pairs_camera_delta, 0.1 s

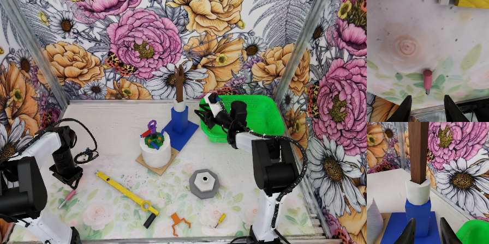R 68 -55 942, -78 -40 48, 61 -64 46, 33. L -436 239 860, -12 80 59, 88 36 -31, 43. Camera 876, 0 -65 -76

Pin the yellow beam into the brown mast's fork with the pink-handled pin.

R: position x=+0 y=+0 z=+0 rotation rx=+0.1 ry=+0.0 rz=+0.0 grip=+1 | L: position x=-3 y=-1 z=+11 rotation rx=+1.8 ry=-0.3 rz=+0.4 grip=+1
